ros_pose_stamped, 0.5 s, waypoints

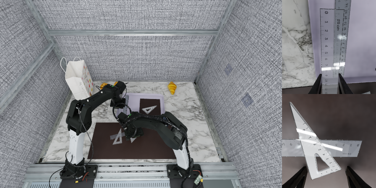R 205 -9 16, 0 -1 -100, 30 -96 1, 69. L 406 99 70, 14 -7 -99, -7 -100 6, 27. Camera -126 -52 876, 64 0 -77, -1 -100 0
right_pose: {position: {x: 0.2051, y: -0.0090, z: 0.0163}, orientation: {x: 0.989, y: 0.149, z: 0.000, w: 0.004}}
right_gripper: {position: 0.0692}
left_pose: {position: {x: 0.4056, y: 0.0991, z: 0.0696}, orientation: {x: 0.996, y: -0.032, z: 0.073, w: 0.033}}
left_gripper: {position: 0.0268}

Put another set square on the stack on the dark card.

right_pose: {position: {x: 0.2031, y: -0.0076, z: 0.0083}, orientation: {x: 0.989, y: 0.149, z: -0.004, w: 0.004}}
right_gripper: {position: 0.0431}
left_pose: {position: {x: 0.4055, y: 0.0989, z: 0.0696}, orientation: {x: 0.996, y: -0.033, z: 0.073, w: 0.033}}
left_gripper: {position: 0.0157}
